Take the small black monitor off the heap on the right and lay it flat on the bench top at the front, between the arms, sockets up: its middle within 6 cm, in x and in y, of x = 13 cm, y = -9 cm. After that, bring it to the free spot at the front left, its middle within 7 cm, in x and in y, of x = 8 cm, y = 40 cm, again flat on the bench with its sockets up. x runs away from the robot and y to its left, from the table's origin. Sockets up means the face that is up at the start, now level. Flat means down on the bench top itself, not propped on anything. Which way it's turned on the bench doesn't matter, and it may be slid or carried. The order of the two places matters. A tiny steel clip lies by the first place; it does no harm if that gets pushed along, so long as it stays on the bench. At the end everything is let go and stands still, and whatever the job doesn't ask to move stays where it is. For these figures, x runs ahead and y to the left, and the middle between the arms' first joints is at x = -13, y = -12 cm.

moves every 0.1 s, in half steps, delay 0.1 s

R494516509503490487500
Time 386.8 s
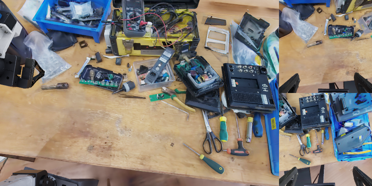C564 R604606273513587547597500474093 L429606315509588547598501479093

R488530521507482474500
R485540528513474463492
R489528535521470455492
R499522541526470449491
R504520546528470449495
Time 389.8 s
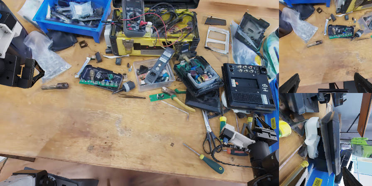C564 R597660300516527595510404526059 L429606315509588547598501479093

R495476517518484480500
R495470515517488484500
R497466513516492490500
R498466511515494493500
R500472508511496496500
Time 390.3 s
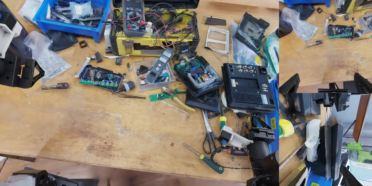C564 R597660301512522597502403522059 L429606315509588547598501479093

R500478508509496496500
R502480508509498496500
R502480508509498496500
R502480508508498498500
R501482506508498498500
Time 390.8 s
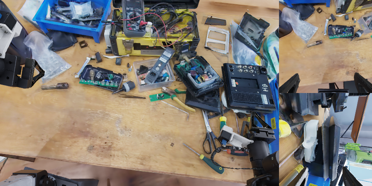C564 R597659301511521597501402521059 L429606315509588547598501479093

R501482506508498498500
R501482506508498498500
R501482506508498498500
R501482506508498498500
R501484506506498499500
R501488506
R501494504
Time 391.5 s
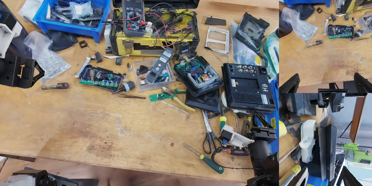C564 R597657302511519598500402519059 L429606315509588547598501479093

R500496502
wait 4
R503498522
R503502544
R504506558
R504516556
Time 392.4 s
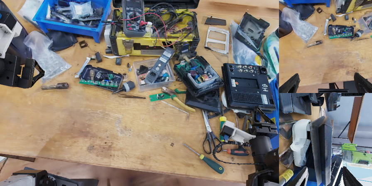C564 R599656308510516598499401516059 L429606315509588547598501479093

R500518549
R502522547494502501500
R502524538492502502500
R499524535493502504500
R497522523493502504500
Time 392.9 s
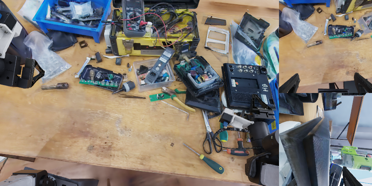C564 R600656318510515598498401515059 L429606315509588547598501479093

R495522517493502504500
R496520509493504504460
R497520503493504504460
R495512503497502503460
R497510503496502501467
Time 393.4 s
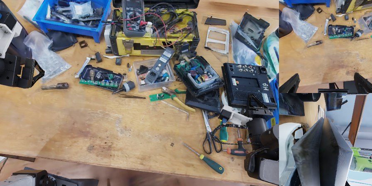C564 R600657319510517598499401517034 L429606315509588547598501479093

R497508503496502501467
R497508503496502501467
R498474509509502496490
R499440513521502492490
R499402513532502489490
R498366511542500487490
R497346505542500487490
R497326497545498489490
R496316482547496488490
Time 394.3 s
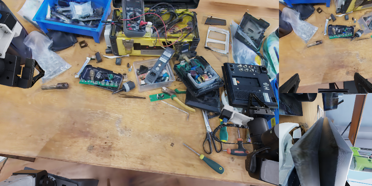C564 R600653319510516598499401516034 L429606315509588547598501479093

R494324471545494489490
R489352447539494490490
R489380427531496493490
R488406443527496494490
R490418471527496494490
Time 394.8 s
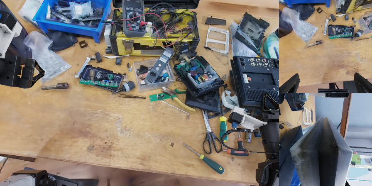C564 R599638309508508599498400509034 L429606315509588547598501479093

R492420493529498492490
R495422497529498492490
R495418497531500491490
R496416499531500491490
R498414498533500491490
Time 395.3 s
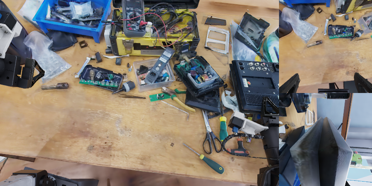C564 R598639309507510599499401510034 L429606315509588547598501479093

R498412498533500491490
R498410498533500491490
R498410498533500491490
R496410499535500491490
R496408499535500491490
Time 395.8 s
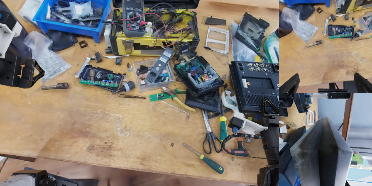C564 R598640309507511599499401511034 L429606315509588547598501479093

R498408498535500491490
R498408498535500491490
R498408498535500491490
R498408498535500491490
R498408498535500491490
R498408498535500491490
R498412498532500489490
R498426500529500490490
R498440500525500491490
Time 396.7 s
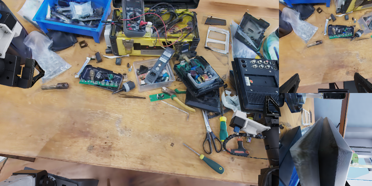C564 R598635308507506600498400506034 L429606315509588547598501479093

R498446502523500493490
R500448502521500493490
R500450502521500493490
R500450502521500492490
R498450502521500492490
R477454476515488493490
R455458452511478494490
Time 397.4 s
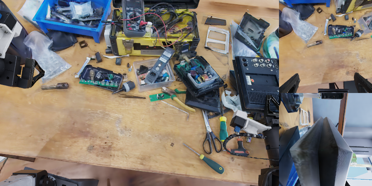C564 R598634308507505600498400505034 L429606315509588547598501479093

R419464417503460495490
R393480398493448497490
R364498406489438498490
R342520421487432499490
R333540443484432499490
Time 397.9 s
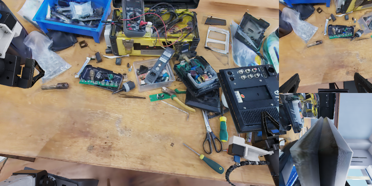C564 R579626290480501598496400500034 L429606315509588547598501479093

R324550451482432500490
R329546456483434495490
R338534459489438494490
R347538471490446490490
R351546483492450490490
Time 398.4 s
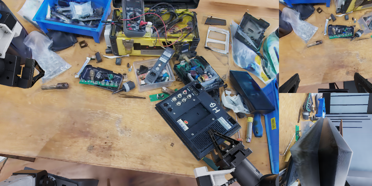C564 R542636280436514576493401512034 L429606315509588547598501479093

R364558502493462485490
R374554521501474485490
R395536535512484487490
R413524543519490492490
R439510541524494497490
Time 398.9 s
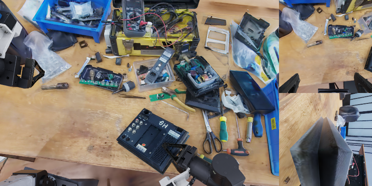C564 R518659276424537553475408529033 L429606315509588547598501479093

R455514536520496498490
R468522523514498497490
R475528516507498496490
R482522510
R489518506
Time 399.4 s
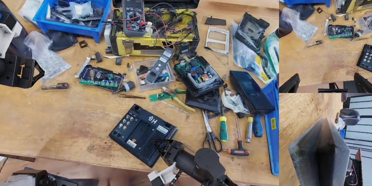C564 R512663281423534554473406520033 L429606315509588547598501479093

R493514504
R494514501
R494514501
R494514501
R494514501
R494514501
R494514501
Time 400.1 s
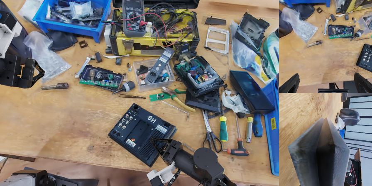C564 R512663281423534555473406520033 L429606315509588547598501479093

R498512500
R500512498
R499512496
R501512496495500497490
R501510496495500497490
R501510496495500497490
R501510496
R501512496495500497490
R501512496495500497490
R501510496
R501512496495500497490
R501512496495500497490
R501512496495500497490
R501512496495500497490
R501512496495500497490
R501510496
R506530491489502494514
R513548485481502490500
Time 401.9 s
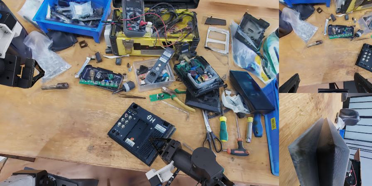C564 R511663281423533555473406519033 L429606315509588547598501479093

R516562480477502487522 L515510495498508502500
R518570478476502485510 L532518487497518505500
R521572473473500481519 L562532477496534511500
R524576468471500478515 L585536468499546515500
R532578460470500476508 L598536461501552516500
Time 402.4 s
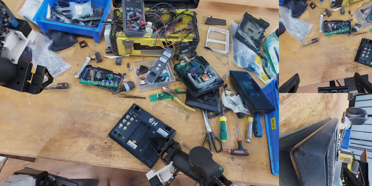C564 R513670280427543553467410528069 L438613311513591540593503464093

R538580457472498473500 L600534460502552518500
R550586446467498470500 L600534462504552518500
R564596433462500465500 L602536462502552518500
R580596416457500462500 L604536462502550518500
R594594404453500461500 L607538463500550518500
